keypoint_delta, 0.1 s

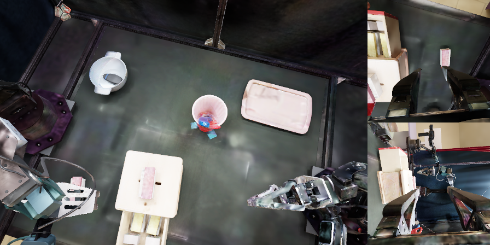R 146 497 3, -97 1 -24, -1 -100 0, 58. L -246 577 6, -2 99 -11, -100 -2 2, 40. Camera 723, 0 94 33, 100 0 0

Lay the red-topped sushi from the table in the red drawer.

R500500500500495500500504500 L443516514503502518512498520
